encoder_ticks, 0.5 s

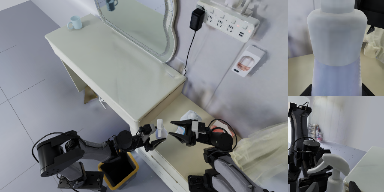R joints 12 50 11 65 -66 14, 167 -111 280, 16 97 19, 97 -19 16, 42. L joints -63 90 25 61 6 -3, 182 -68 175, 37 -93 -7, -93 -37 4, 56. Camera -117 -2 932, 56 2 -83, 3 -100 0
2186,2612,2170,2785,1299,2205,42,1336,3072,2337,2742,2114,2018,56

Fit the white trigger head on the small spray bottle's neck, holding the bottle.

2120,2294,2235,2130,1327,2010,47,1384,3333,2413,2859,2371,2087,40
